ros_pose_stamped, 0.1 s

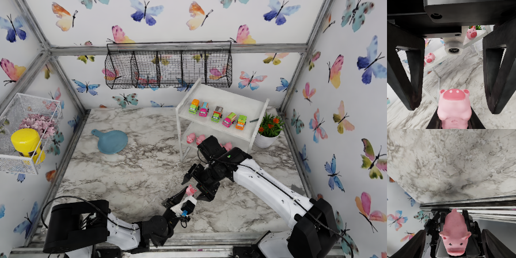R 188 -58 179, -5 57 -82, -54 -70 -46, 69. L 190 -45 153, 84 -55 -3, -49 -72 -49, 23. Camera -122 -61 893, 63 -1 -77, -1 -100 0
right_pose: {position: {x: 0.1875, y: -0.0579, z: 0.1792}, orientation: {x: -0.917, y: 0.264, z: 0.107, w: 0.281}}
right_gripper: {position: 0.0687}
left_pose: {position: {x: 0.1900, y: -0.0450, z: 0.1535}, orientation: {x: 0.613, y: -0.373, z: 0.696, w: 0.022}}
left_gripper: {position: 0.0230}

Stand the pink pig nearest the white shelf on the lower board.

right_pose: {position: {x: 0.1871, y: -0.0574, z: 0.1785}, orientation: {x: -0.917, y: 0.263, z: 0.105, w: 0.282}}
right_gripper: {position: 0.0694}
left_gripper: {position: 0.0196}
